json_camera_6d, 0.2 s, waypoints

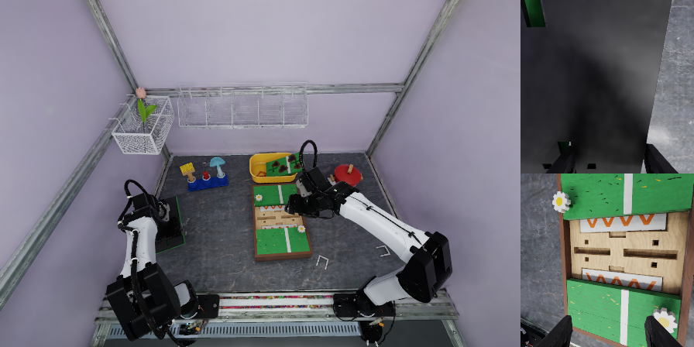R 125 139 803, -41 35 84, 91 23 35, 55. L -329 228 816, 6 39 92, 95 -31 7, 53. Camera 877, -1 -64 -77
{"right": {"position": [0.125, 0.139, 0.803], "rotation": [0.071, -0.911, 0.407, 0.909, 0.227, 0.350], "gripper": 0.055}, "left": {"position": [-0.329, 0.228, 0.816], "rotation": [-0.312, -0.867, 0.388, 0.948, -0.309, 0.072], "gripper": 0.053}}

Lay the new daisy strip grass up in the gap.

{"right": {"position": [0.079, 0.100, 0.804], "rotation": [0.022, -0.818, 0.575, 0.675, 0.437, 0.595], "gripper": 0.055}, "left": {"position": [-0.274, 0.182, 0.805], "rotation": [-0.416, -0.906, 0.077, 0.889, -0.423, -0.175], "gripper": 0.013}}
